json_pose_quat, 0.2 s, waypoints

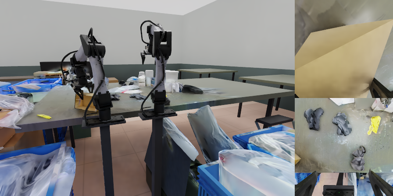R 278 -200 311, 46 2 -89, 0 -100 -3, 92. L 311 251 93, 12 -14 -98, 72 -67 18, 82. Camera -816 211 344, 91 -33 -25, -34 -94 0
{"right": {"position": [0.278, -0.200, 0.311], "rotation": [0.013, -0.972, 0.005, -0.236], "gripper": 0.092}, "left": {"position": [0.311, 0.251, 0.093], "rotation": [0.088, 0.914, 0.394, 0.025], "gripper": 0.082}}

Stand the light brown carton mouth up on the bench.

{"left": {"position": [0.321, 0.221, 0.113], "rotation": [0.015, 0.972, 0.234, 0.033], "gripper": 0.064}}
